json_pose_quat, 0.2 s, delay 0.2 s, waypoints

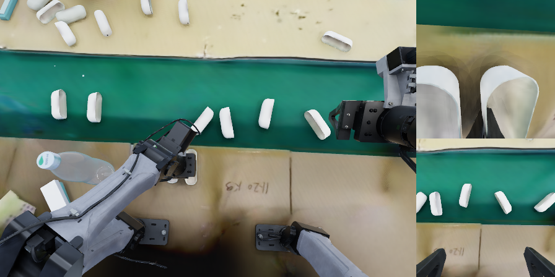R 272 -272 303, 48 1 -88, 1 -100 0, 92. L 188 87 18, 1 -22 -98, 5 -97 22, 3. Camera 103 16 702, 27 1 -96, 5 -100 0
{"right": {"position": [0.272, -0.272, 0.303], "rotation": [0.003, -0.969, -0.006, -0.247], "gripper": 0.092}, "left": {"position": [0.188, 0.087, 0.018], "rotation": [0.111, 0.993, 0.024, 0.002], "gripper": 0.003}}

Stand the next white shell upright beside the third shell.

{"left": {"position": [0.187, 0.084, 0.020], "rotation": [0.133, 0.991, 0.016, 0.008], "gripper": 0.026}}
